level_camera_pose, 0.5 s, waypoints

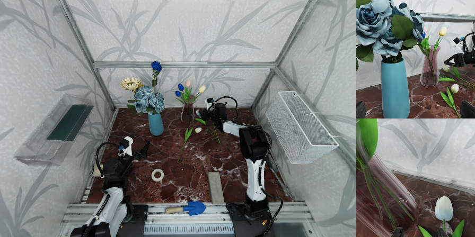R 173 759 701, -49 39 78, 87 21 44, 30. L -191 641 392, 45 -10 89, 89 0 -45, 95. Camera 882, 0 77 64, 100 0 0
R543690425451539578587521544030 L452660348545490589589500455095

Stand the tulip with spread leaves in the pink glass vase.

R549707428479581555594500535030
